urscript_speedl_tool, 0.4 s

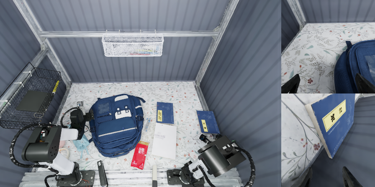R 480 867 327, 34 58 74, 28 -81 51, 49. L -411 816 512, -21 41 89, 98 11 18, 93. Camera 903, -1 78 63, 100 1 0

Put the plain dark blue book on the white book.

speedl(in_tool([0.001, 0.000, 0.000, 0.00, -0.01, 0.01]), a=5) # right
rq_move(122) # right
speedl(in_tool([0.000, 0.000, 0.000, 0.00, 0.00, 0.00]), a=5) # left
rq_move(0) # left
